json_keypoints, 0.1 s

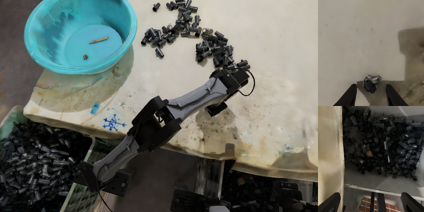R 92 -451 26, 11 -22 -97, -98 -19 -7, 92. L 379 -152 20, 6 -6 -100, -67 -74 1, 45. Camera 103 -8 700, 32 8 -94, 25 -97 0
{"right": {"points": [79.3, -424.7, 142.2, 147.2, -440.3, 29.6, 37.6, -461.4, 22.1]}, "left": {"points": [371.6, -144.1, 139.1, 357.1, -176.0, 19.8, 401.1, -127.5, 19.4]}}

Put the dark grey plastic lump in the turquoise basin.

{"right": {"points": [79.1, -424.6, 142.1, 147.2, -440.0, 29.5, 37.5, -461.2, 21.8]}, "left": {"points": [371.5, -143.7, 132.5, 359.9, -171.1, 13.1, 396.6, -130.0, 12.8]}}
